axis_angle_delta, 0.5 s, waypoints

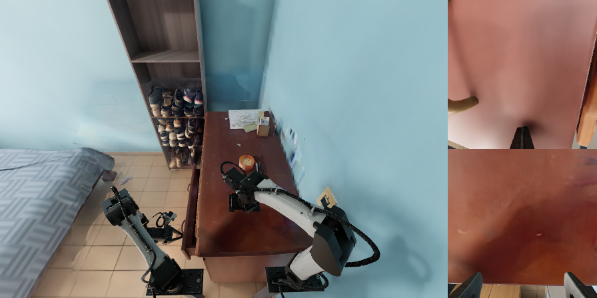R 234 -42 134, 16 2 -99, -1 -100 -2, 74. L 194 252 -83, 3 -94 -33, -5 -33 94, 0. Camera -96 43 839, 70 -1 -72, -2 -100 0

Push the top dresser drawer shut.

right position: -2.2 -8.2 2.3; rotation: -0.30 -0.38 0.87 3.6; gripper: 7.4
left position: -1.8 -6.4 1.7; rotation: -0.71 0.71 0.01 9.3
